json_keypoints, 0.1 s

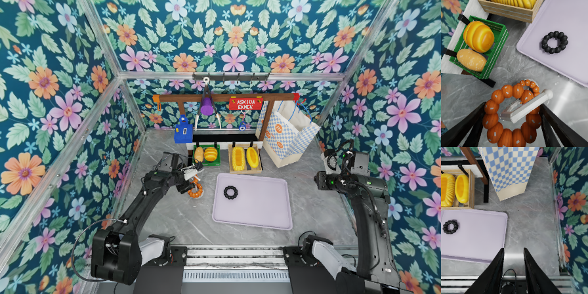R 232 -334 256, 56 1 -83, 0 -100 -1, 33. L 292 206 151, 46 -38 -80, -85 -46 -27, 76. Camera -127 72 901, 63 -1 -78, 0 -100 1
{"right": {"points": [164.2, -334.6, 355.3, 231.7, -307.4, 256.3, 231.9, -360.3, 256.0]}, "left": {"points": [236.4, 251.1, 247.0, 251.6, 183.9, 137.7, 332.4, 227.8, 163.7]}}

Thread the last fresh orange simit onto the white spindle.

{"right": {"points": [164.2, -334.6, 355.3, 231.7, -307.5, 256.3, 231.9, -360.0, 256.0]}, "left": {"points": [242.6, 250.8, 242.0, 252.7, 171.4, 141.7, 332.6, 211.6, 159.4]}}
